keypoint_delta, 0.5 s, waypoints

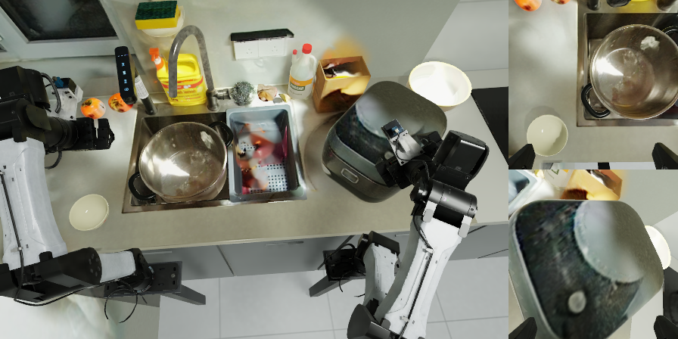R 331 604 361, 5 59 80, 80 -50 33, 94. L -393 569 382, -3 88 48, 100 0 7, 95. Camera 893, -2 89 46, 100 2 0

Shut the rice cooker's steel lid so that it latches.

R501493503498494509502480507 L500500500505500500496500500
